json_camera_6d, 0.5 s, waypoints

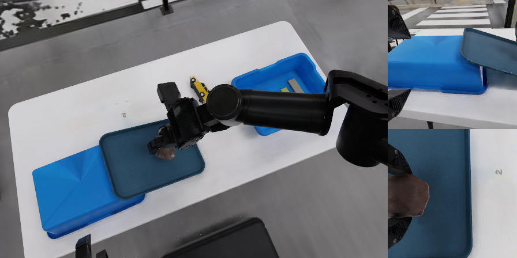R -95 58 751, -34 32 88, 88 -22 42, 64. L -258 298 609, -39 -48 79, 24 77 59, 75. Camera 817, 0 -35 -94
{"right": {"position": [-0.095, 0.058, 0.751], "rotation": [-0.326, -0.922, 0.210, 0.881, -0.216, 0.421], "gripper": 0.064}, "left": {"position": [-0.258, 0.298, 0.609], "rotation": [0.889, -0.418, 0.185, 0.240, 0.771, 0.590], "gripper": 0.075}}

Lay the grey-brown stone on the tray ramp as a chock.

{"right": {"position": [-0.109, 0.066, 0.772], "rotation": [-0.347, -0.917, 0.196, 0.870, -0.237, 0.433], "gripper": 0.022}, "left": {"position": [-0.258, 0.298, 0.610], "rotation": [0.889, -0.419, 0.184, 0.241, 0.771, 0.589], "gripper": 0.075}}
